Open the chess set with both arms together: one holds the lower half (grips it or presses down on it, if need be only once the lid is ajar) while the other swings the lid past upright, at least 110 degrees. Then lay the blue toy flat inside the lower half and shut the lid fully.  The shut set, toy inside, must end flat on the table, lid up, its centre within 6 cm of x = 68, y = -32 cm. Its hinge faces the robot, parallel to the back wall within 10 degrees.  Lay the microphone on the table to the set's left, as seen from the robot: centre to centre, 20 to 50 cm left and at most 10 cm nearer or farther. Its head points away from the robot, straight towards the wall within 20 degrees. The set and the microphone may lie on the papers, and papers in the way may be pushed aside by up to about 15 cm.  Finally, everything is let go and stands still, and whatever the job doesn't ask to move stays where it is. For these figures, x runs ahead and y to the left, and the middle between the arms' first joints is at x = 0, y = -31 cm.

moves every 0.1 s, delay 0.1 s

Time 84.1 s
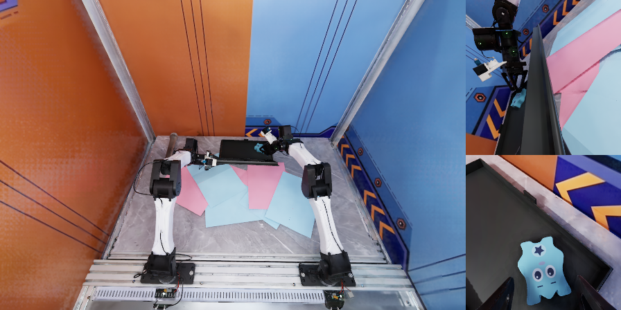C549 R545709447450567555574499568062 L488696408598517502490568427017

R499518497497500499500
R501495497
R503474497
R511461495
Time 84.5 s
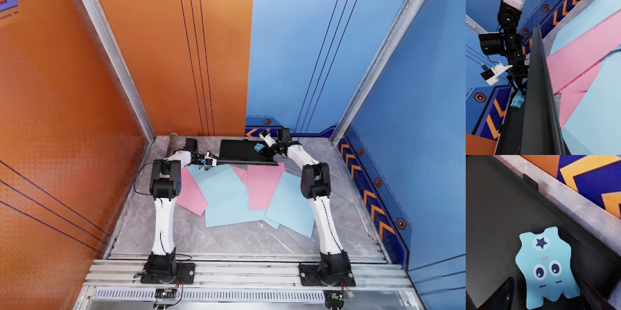C549 R545714446451569553573500568062 L488696408598517502490568427017

R518449493
R517447494
R526439492503500501500 L500498501498499499500
R533433492505500502500 L500497502497499498500
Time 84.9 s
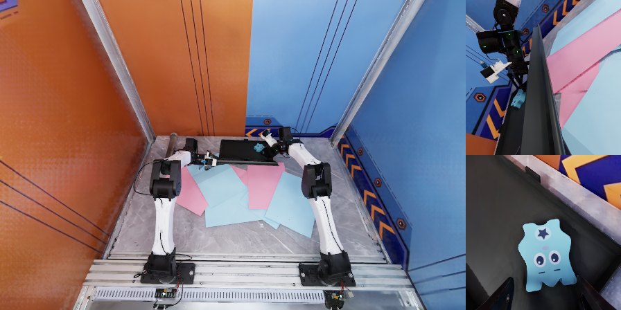C549 R547712444452572549574503567062 L488696408598517502490568427017

R534435489505499502500 L500497503496498498500
R534439485506498503500 L500495504494497498500
R532445480506496503500 L501495506493497497500
R525452480505496503500 L500495506493497498500
